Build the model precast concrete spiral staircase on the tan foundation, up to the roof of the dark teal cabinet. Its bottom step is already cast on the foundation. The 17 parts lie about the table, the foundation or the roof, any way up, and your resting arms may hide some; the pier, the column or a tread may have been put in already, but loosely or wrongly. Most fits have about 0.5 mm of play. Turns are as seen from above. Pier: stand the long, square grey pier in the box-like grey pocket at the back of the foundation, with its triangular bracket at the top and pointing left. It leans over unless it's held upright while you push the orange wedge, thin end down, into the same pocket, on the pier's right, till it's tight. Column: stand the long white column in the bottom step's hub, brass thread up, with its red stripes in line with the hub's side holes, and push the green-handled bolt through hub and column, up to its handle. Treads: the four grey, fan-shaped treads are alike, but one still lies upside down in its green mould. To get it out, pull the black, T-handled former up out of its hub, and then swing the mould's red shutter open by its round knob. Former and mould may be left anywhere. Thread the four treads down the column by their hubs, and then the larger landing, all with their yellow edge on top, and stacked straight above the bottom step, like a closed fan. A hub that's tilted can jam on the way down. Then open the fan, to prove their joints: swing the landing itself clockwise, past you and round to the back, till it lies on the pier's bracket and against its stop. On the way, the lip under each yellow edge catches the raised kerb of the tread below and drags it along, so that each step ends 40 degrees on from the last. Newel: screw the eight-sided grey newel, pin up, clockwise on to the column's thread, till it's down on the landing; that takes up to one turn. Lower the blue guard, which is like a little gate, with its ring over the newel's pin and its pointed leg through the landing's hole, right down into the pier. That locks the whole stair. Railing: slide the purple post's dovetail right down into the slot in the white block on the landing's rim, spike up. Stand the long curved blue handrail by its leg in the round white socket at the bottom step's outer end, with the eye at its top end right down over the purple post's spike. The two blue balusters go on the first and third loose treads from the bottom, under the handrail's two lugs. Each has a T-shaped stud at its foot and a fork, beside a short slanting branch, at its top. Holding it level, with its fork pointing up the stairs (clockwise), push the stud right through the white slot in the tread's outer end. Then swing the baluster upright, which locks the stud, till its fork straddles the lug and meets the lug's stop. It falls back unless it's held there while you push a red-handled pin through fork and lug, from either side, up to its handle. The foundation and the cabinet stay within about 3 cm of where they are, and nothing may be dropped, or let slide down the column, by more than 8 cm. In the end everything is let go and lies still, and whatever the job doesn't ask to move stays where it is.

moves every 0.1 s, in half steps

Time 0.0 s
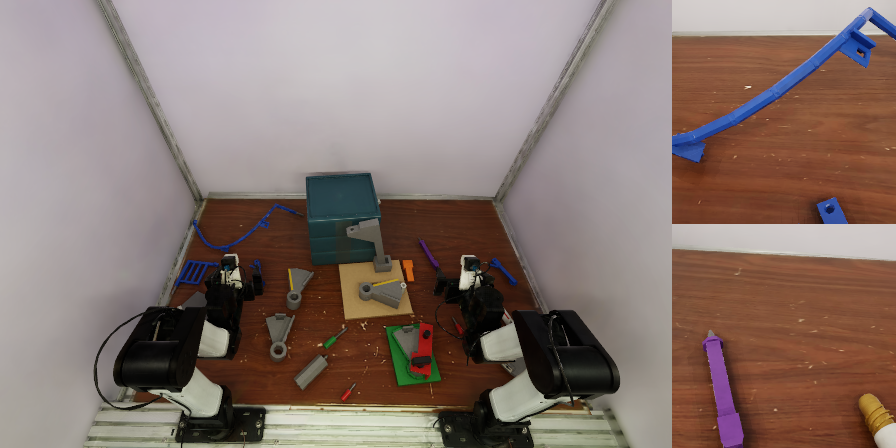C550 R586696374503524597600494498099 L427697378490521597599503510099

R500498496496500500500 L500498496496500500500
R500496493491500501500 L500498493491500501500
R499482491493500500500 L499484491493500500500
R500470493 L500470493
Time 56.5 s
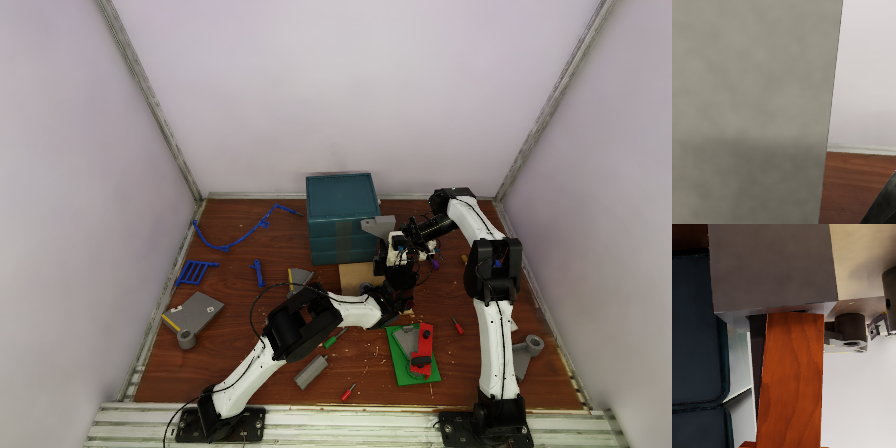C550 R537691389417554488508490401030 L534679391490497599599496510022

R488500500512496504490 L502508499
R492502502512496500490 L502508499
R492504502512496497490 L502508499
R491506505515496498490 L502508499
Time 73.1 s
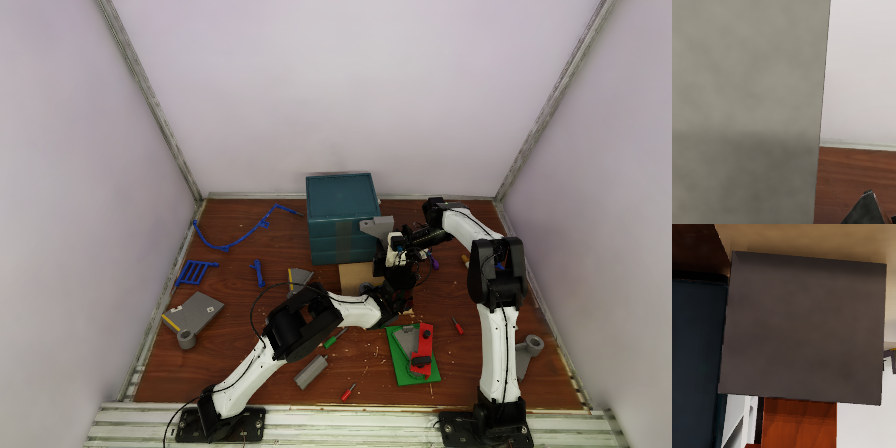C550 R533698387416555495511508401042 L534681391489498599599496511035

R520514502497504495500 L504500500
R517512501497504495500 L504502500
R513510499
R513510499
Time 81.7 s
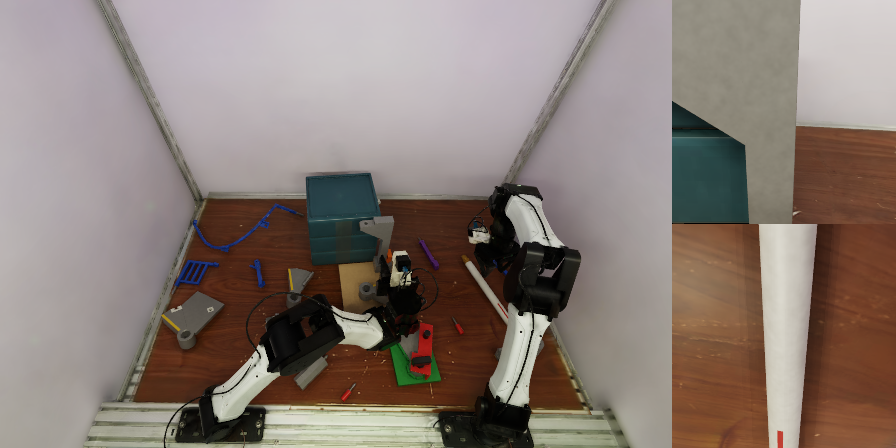C550 R612699370508597476595499530048 L535681377491498600599496509035

R511554507509500499500
R512548504511500498500
R512536509512498497500
R510538501509498499500
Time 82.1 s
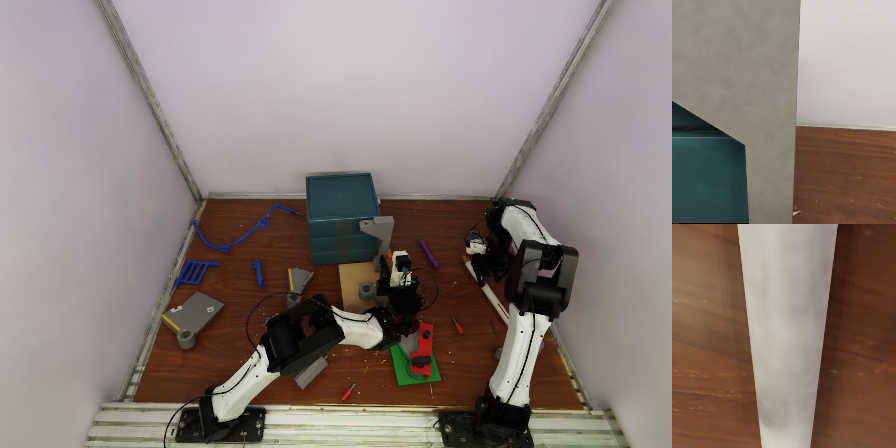C550 R612710368508596475596500529048 L535681377491498600599496509035

R508518505511498498500
R508512505511498498500
R506510501509498499500
R503508498506498499500
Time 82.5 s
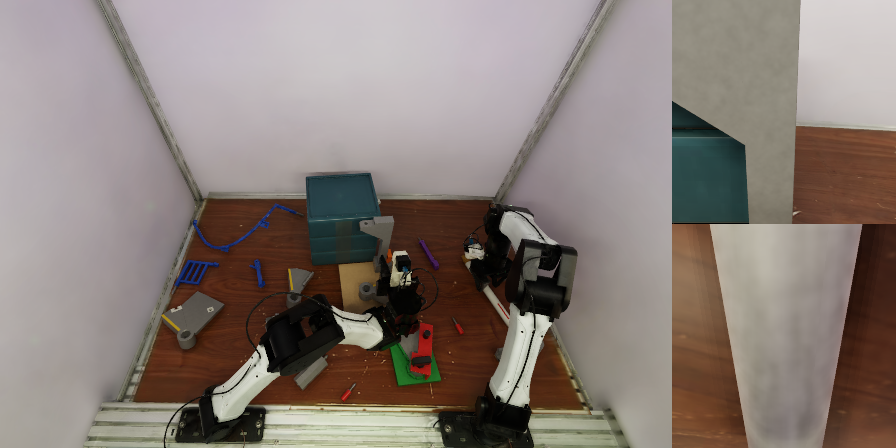C550 R613714367508597475596500529048 L535681377491498600599496509035

R506504499506498499500
R506498501506498499500
R505498497506498499500
R503500493
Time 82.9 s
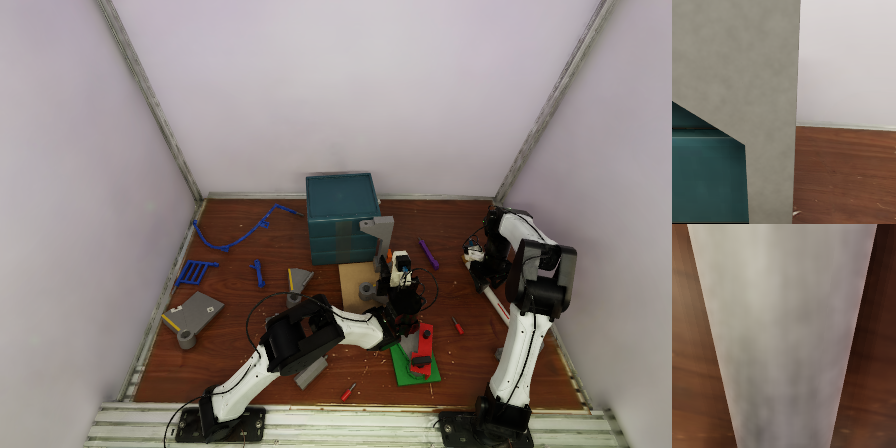C550 R613716366508597475596500529048 L535681377491498600599496509035

R504504491503498501500
R503498493
R504492500506498499500
R503490501
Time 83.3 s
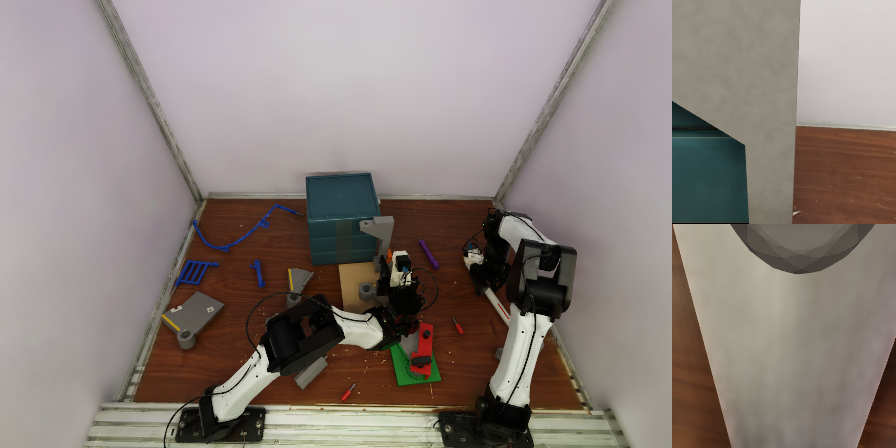C550 R613718365507596474596500529048 L535681377491498600599496509035

R503490501
R502490499
R502490499
R503490501
R504492502
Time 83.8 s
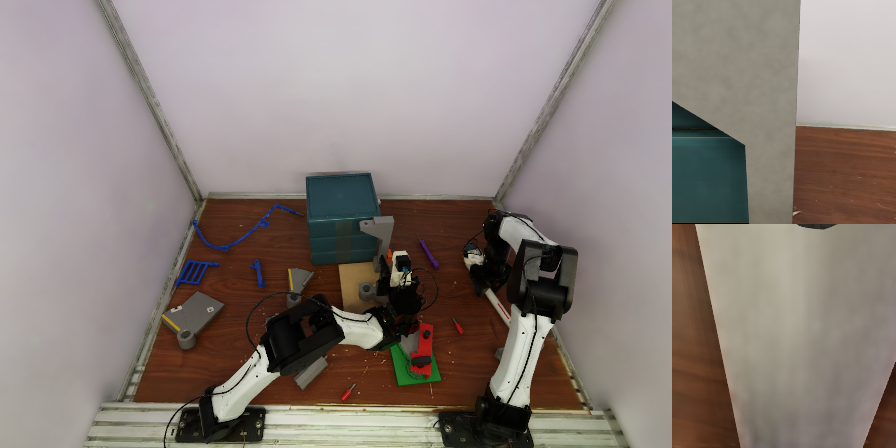C550 R613718365508597475595500530048 L535681377491498600599496509035

R504492502
R503494501
R500494500
hold
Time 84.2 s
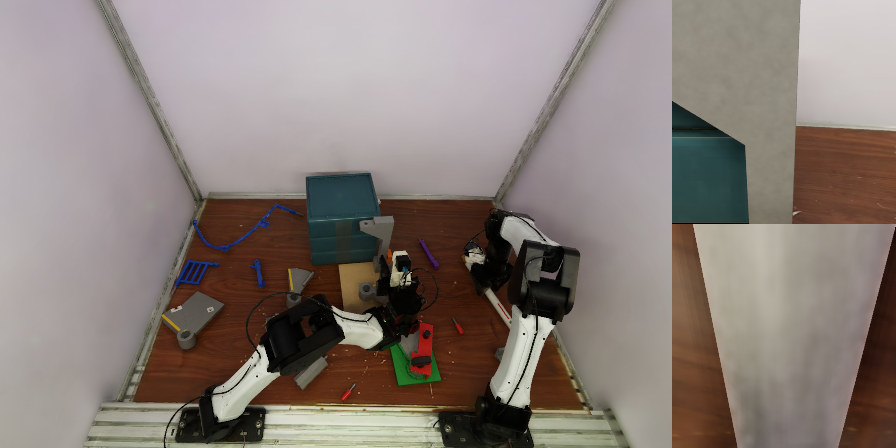C550 R613717365508597477595499530048 L535681377491498600599496509035

hold
hold
R500500500498500501460
R500500500498500501460
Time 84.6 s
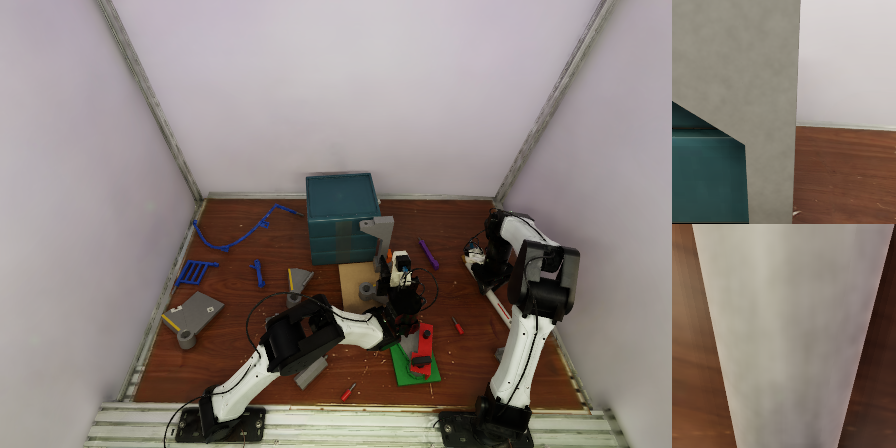C550 R614717365508597477595499530024 L535681377491498600599496509035

R500500500498500501473
R499500498498500501480
R500500500498500501480
R499500498498500501480
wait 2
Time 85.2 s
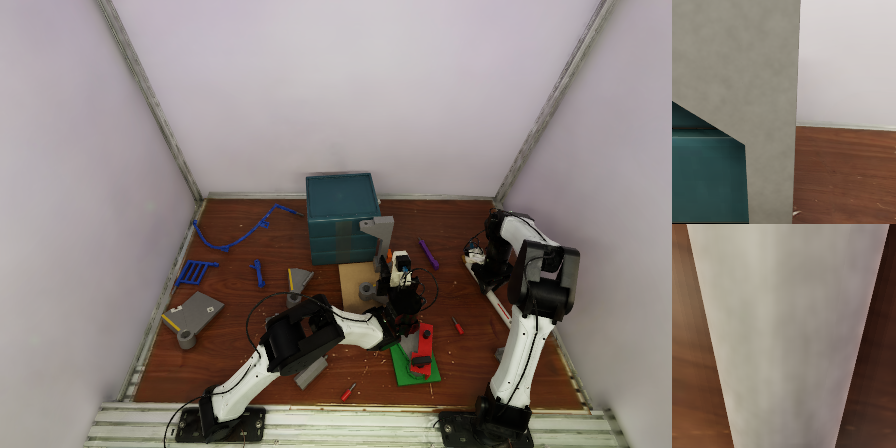C550 R614717365508597477595499530022 L535681377491498600599496509035

hold
hold
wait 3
L499518498499502506500
L498534497496506509500
